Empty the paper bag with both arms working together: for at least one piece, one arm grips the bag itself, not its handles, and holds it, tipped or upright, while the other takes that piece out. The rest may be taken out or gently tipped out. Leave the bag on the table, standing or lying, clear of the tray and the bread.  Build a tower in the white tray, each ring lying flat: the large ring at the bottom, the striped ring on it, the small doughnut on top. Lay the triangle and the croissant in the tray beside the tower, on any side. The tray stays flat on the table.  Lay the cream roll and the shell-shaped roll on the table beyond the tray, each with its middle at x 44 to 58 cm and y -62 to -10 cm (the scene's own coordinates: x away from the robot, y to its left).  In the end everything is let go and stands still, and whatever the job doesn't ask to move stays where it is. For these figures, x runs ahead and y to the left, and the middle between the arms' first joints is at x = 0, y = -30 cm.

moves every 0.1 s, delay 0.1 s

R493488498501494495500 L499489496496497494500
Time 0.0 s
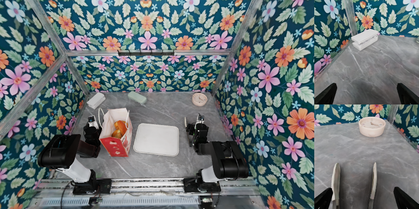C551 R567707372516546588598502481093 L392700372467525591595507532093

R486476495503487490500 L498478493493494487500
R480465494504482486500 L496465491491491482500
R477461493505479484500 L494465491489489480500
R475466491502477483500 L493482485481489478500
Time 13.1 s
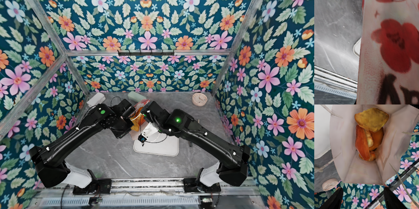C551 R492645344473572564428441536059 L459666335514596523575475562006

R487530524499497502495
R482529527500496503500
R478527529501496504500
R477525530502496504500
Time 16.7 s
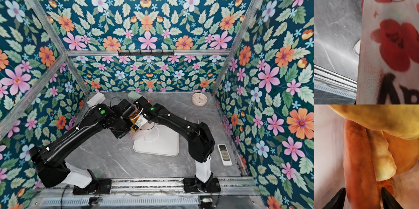C551 R480680375484579559426451546054 L459666335513596523574475563006

R501503499
R501503499
R501503499
R501503499
R501503499
R500502499
hold
L502499501
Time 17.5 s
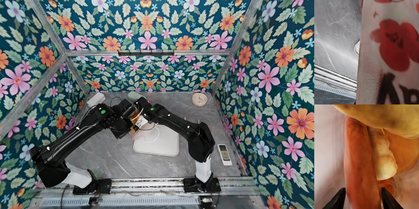C551 R480681375485580559425452546054 L459666334513597522574476562006

L502499501
R500500500500500500495 L502499501
R500500500500500500495
R500501500499500500490
R499500500500500500490
R500500500500500500490
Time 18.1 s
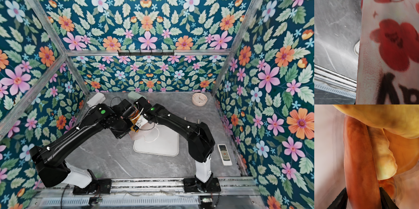C551 R480681375485580558425452546042 L459666334513597522574476562006

R499500500500500500490
R499500500500500500490
R499500500500500500490
R498499501500500501490 L501499501
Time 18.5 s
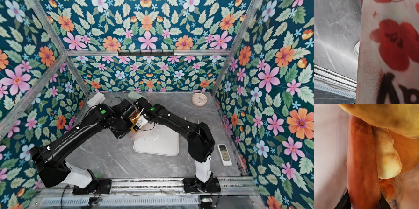C551 R481681374485580558425453546031 L459666335512597522575476562006

R497498501500499501490 L502499500
R497498501501499502490 L502499500
R497497502501499502490 L502498500
R497498501501499502495 L502498500
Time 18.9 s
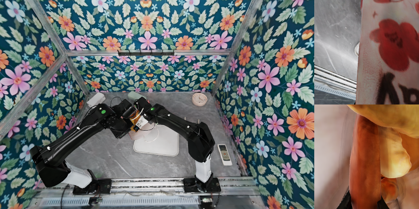C551 R481681374486580558425453547028 L458666335512597523575476562006

R497498501501499502495 L502498500
R499489494503498504495 L502498500
R500480487505496506505 L502498500
R502471480507494508500 L502498500
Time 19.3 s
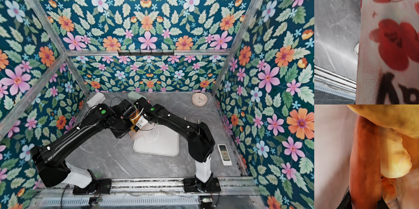C551 R481682374485580558425453546028 L459666335512597522575476562006

R501460477509493510500
R500449474510493512500 L497499502
R497440470511493514500 L493500504501495501495
R498431463510494513500 L490501504500494502495
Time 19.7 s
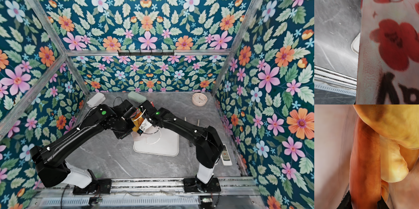C551 R486678368482578560424450541028 L462665334518596522578473557006

R502428458508496512500 L490502503500494503495
R509430454505498509500 L489504502499494505495
R516434453503500506500 L488506499498496506495
R521434453503501504500 L488506499498497506495
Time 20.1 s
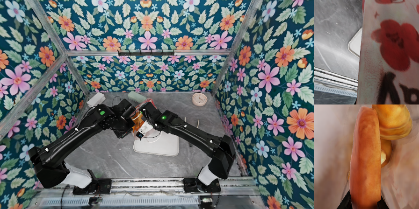C551 R485664355473575561425444535028 L462664335519595525574470560006

R523432454504502504500 L491506497497500506495
R526432454504503504500 L494506495497501505495
R528433454504503504500 L497505495497502503495
R526449467504504503500 L499504497498502502495
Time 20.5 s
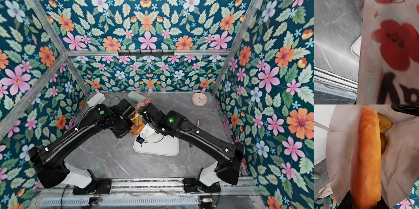C551 R488649343471574561425443534028 L459665335515596524574473562006

R523465479504504503500 L501503498
R520478490503504502500 L501503499
R515480494504503503500 L502503500
R512478494505502504500 L501502500
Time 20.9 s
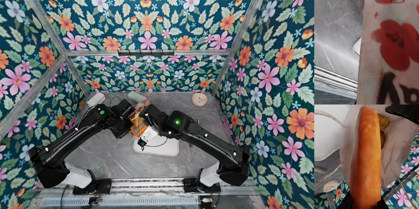C551 R491646339474575560425445536028 L459665334514596523574474562006

R510477495505502505500 L502501500
R508478495505501505500 L501501499
R505482497503501505500
R502490499502501503500
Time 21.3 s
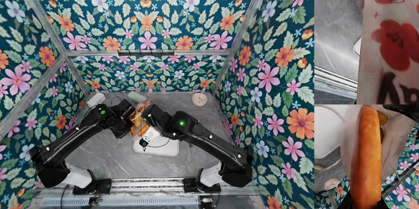C551 R494641338472572564427441535028 L459666335514596523575475561006

R499497500
R498502500
R498503500
R498503501
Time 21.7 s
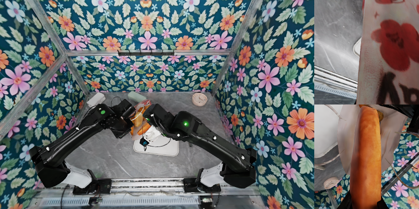C551 R494640337471571565428439535028 L459666335514596523575475561006

R498503501
R498502501
R498502501
R498502501
R499502501
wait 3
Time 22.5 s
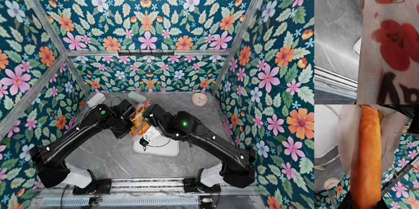C551 R494640338472571564428440535028 L459666334514596522575475561006

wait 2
R512508501500503502500 L495500502502501503495
R525516501499507505500 L490501503503502506495
R536522502499511507500 L485502504505504508495
R530512501500510508500 L485501504505504508495
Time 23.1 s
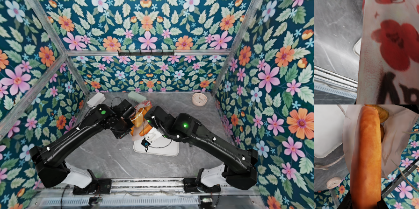C551 R500646338476572564430441540028 L459667335512597523577476560006

R525511503501510510500 L482501505506504509495
R523517506501511511500 L480499507507504510495
R529527508499514510500 L477500507508505512495
R520518505500510509500 L481499507507503509495
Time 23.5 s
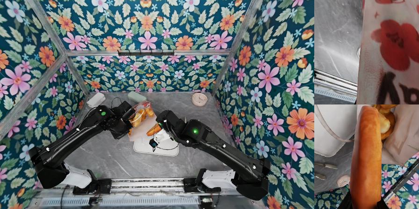C551 R510652339478571567439436547027 L455668335506596526581480555006

R514520508500510509500 L482498506507504509495
R510525510501510510500 L481499507508504510495
R514534513500513511500 L478501509508504512495
R509523510501510509500 L481500508507503510495
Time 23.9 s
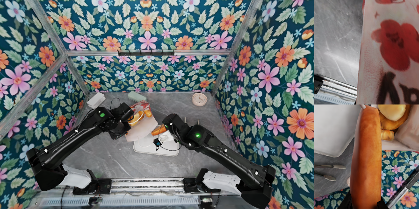C551 R517662341483571568448435555027 L451669335501596529585484550006

R504521512502510511500 L481500509507503509495
R502523514503510512500 L480500510508503510495
R507534516502513512500 L478501510509504511495
R505526513501510510500 L481499510508503510495
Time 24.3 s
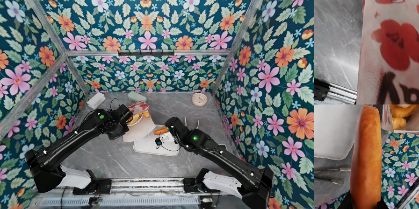C551 R520673344487571569458433561027 L447671336495594533588488546006

R503523514502510512500 L482501510508503510495
R502524516503511513500 L481503511509503510495
R505535517502513512500 L478506511509503512495
R503528513501510510500 L481503510508502510495
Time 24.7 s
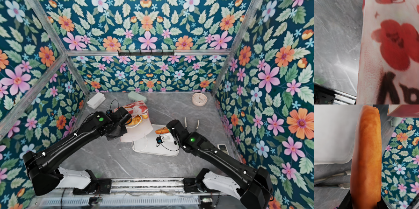C551 R523683348490570570470430565027 L443674337490593536591494541006

R503527515502511511500 L481499512509502510495
R503527517503512512500 L481496513510503510495
R506535518502514512500 L478496512511503512495
R504526514502510509500 L482494511509502510495
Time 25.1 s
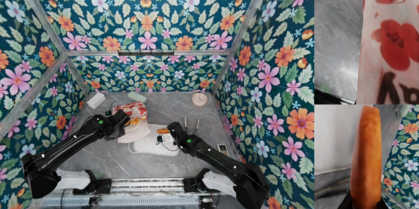C551 R526694351495571570482430569027 L439676338486590541593498537006

R501523515503508509500 L479495512510503512495
R499523517505506509500 L475496513511504514495
R499528517504505507500 L470497514513505517495
R498530515503503506500 L468495515513505518495
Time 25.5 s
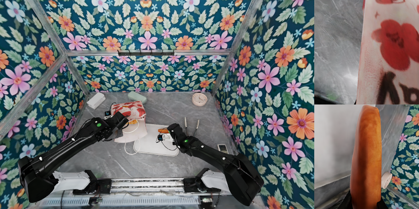C551 R527704355498571570490430571027 L434678339480586546595506531006

R495523516504501506500 L469494517514506518495
R494520518505500506500 L469493517515506518495
R495512513504500505500 L470494517515506518495
R497508506502499503505 L471493518515506518495
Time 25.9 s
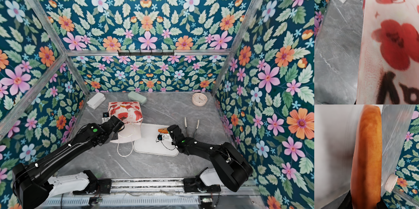C551 R526711360497569572494427569026 L425680340472579555596518523006

R499505500 L472496519516506518495
R500504498 L473498519516506518495
R501505497 L481494517514504513495
R501505497 L484491517514503512495
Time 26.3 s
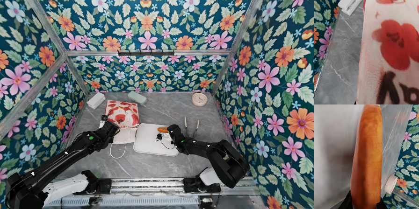C551 R526711360495568573495427568026 L417684342467570563594531516006

R501504498 L485491517513502511495
R501504498 L483494515513501510495
R501503498 L486492513511500508495
R501503498 L488491512510500507495
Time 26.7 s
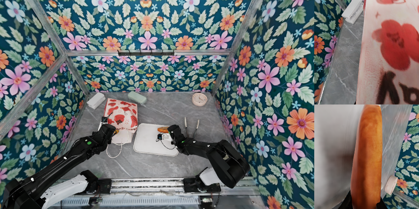C551 R526712360494568573495427568026 L414686344465563569592537513006

R501503498 L489490511509500507495
R501502498 L487491510509499507495
R501502498 L487491509509499507495
R501502498 L487492509509499507495
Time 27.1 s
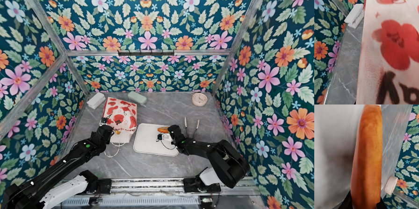C551 R526712360494568573495427568026 L412686346464558573590542511006

R501502498 L489492508508499506495
R501502498499500499524 L491491507507498504495
R501502499499500499524 L494490506506497503495
R500501499499500500514 L495491505505497501495
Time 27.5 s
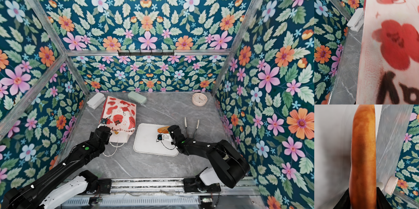C551 R526713359495569572494428569049 L410686346464555575589545510006

R499498501 L495491505505496501495
R499497502 L495492505505496500495
R499496503 L496492504505496500495
R499496503 L498494504505497499495
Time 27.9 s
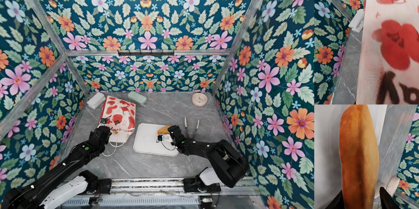C551 R526713359495570571494428569049 L409685347461553575587547512006

R499496503 L500495504504498499495
R499496503 L501497503503499498495
R499496503 L501499501
R499496503
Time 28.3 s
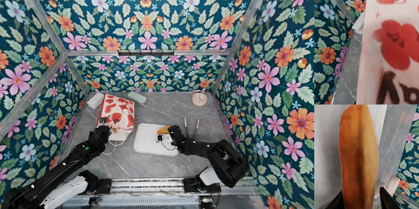C551 R526713359495570571494428569049 L408684348460550577587546515006

R499496502
R499497502
R498497502
R498497502
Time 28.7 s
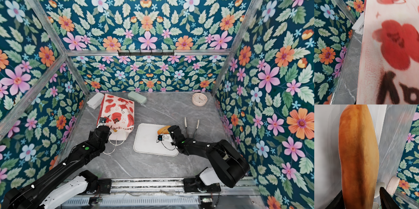C551 R526713359495570571494428569049 L408684348460550577588546515005

R498497502
R498497502
R499497502
R499498501
R499498501
R499498501
R499498501
R499498501
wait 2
R500493490501500500509 L502505497503500501495
R501486479501500500509 L502510493508500501495
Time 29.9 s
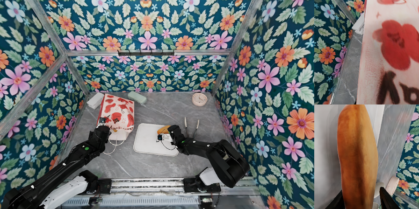C551 R526712360494569572495427569053 L408684347460550577588545516005

R504483469500501499514 L501512490512500502495
R508489461497501497509 L501509491516499502495
R516498461492503499511 L500498498516497502495
R520503464489504502507 L500494502514497503495
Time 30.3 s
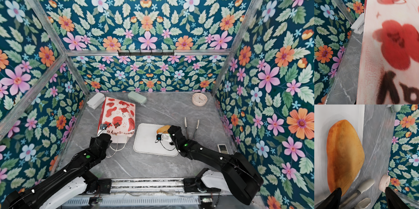C551 R523699353488562577500422563069 L410691343462542583588544518005

R522500470487504508510 L499491505512497504495
R518497474486503514507 L500490505512497504495
R517494478485503518510 L500491505511497504495
R511490480486501521506 L501491505510497504495
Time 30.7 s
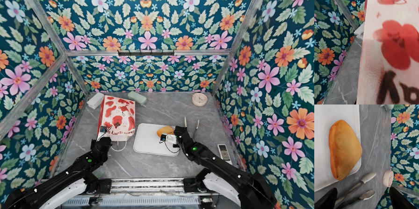C551 R529692348483564575515426566082 L410690344461533586587543523005

R509487481487500523509 L501492504510497504495
R508488481487499524506 L501493504510498504495
R509491480486498524505 L501493504510498504495
R509492480486497525500 L500494503510498504495
